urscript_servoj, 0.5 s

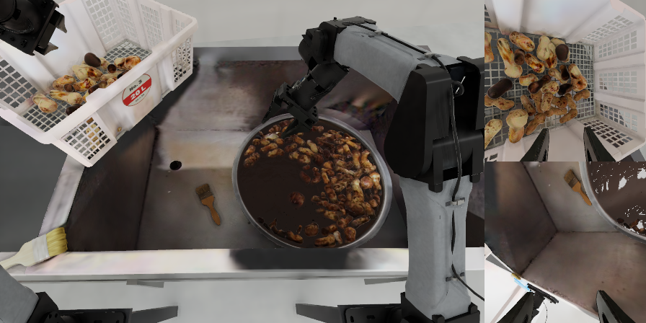R joints 13 141 120 -76 -37 29, 415 -97 50, -23 57 -79, -37 -80 -47, 59. L joints 6 118 117 -53 0 -54, 529 361 208, 58 7 -81, 72 -51 47, 35. Camera 56 -4 552, 47 -2 -88, -2 -100 1
servoj([0.2289, 2.4547, 2.0962, -1.3289, -0.6464, 0.5125]) # right
rq_move(92) # right
servoj([0.1090, 2.0680, 2.0441, -0.9282, -0.0025, -0.9392]) # left
rq_move(159) # left

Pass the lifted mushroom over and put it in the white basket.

rq_move(90) # right
servoj([0.1115, 2.0711, 2.0418, -0.9320, 0.0050, -0.9415]) # left
rq_move(156) # left
